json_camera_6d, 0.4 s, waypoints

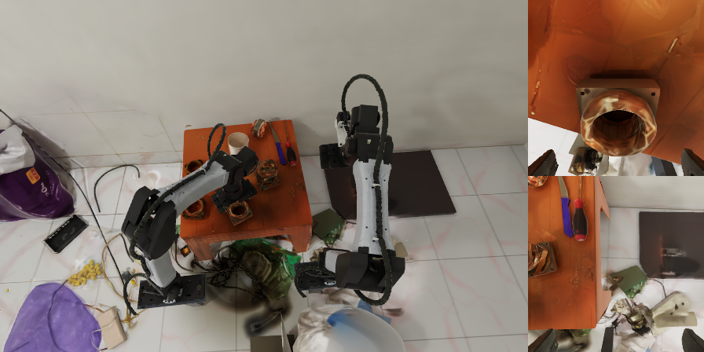R 218 -55 805, -3 1 100, 100 -9 3, 93. L -94 91 935, 1 49 87, 86 -45 24, 92. Camera 945, -2 -48 -88
{"right": {"position": [0.218, -0.055, 0.805], "rotation": [-0.087, -0.996, 0.006, 0.996, -0.087, 0.029], "gripper": 0.093}, "left": {"position": [-0.094, 0.091, 0.935], "rotation": [-0.508, -0.749, 0.425, 0.861, -0.449, 0.237], "gripper": 0.092}}

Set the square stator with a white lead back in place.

{"right": {"position": [0.218, -0.056, 0.805], "rotation": [-0.087, -0.996, 0.005, 0.996, -0.087, 0.029], "gripper": 0.093}, "left": {"position": [-0.091, 0.123, 0.989], "rotation": [-0.500, -0.750, 0.433, 0.866, -0.445, 0.228], "gripper": 0.093}}
